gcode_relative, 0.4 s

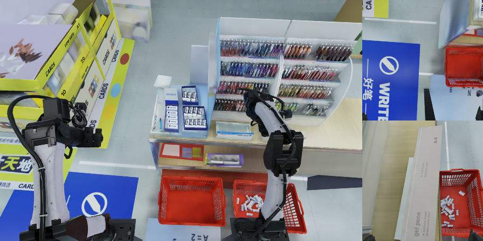R 423 -424 132, 0 -73 -69, -100 6 -7, 78. L 277 350 298, 44 -1 -90, -2 -100 0, 92. Camera -94 16 955, 56 -1 -83, -1 -100 0

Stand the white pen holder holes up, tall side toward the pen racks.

T1 G91 G1 X5.9 Y-5.8 Z-9.3 A-1.7 B-0.3 C-5.0 S77.8
